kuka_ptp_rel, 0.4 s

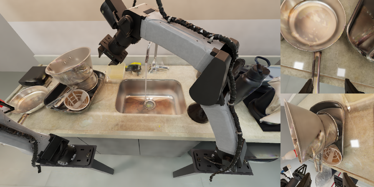R joints 52 129 137 -56 -13 72, 331 167 427, 23 66 -72, -18 -70 -70, 47. L joints 79 89 65 -58 31 60, 138 584 308, 52 4 -85, 27 -96 12, 47. Camera -85 -5 718, 62 4 -78, 4 -100 -2

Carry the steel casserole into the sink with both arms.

R: GRIP(46.0)
L: PTP_REL {A1 -20.66, A2 9.45, A3 25.67, A4 -14.39, A5 -6.01, A6 -23.35}
L: GRIP(43.6)
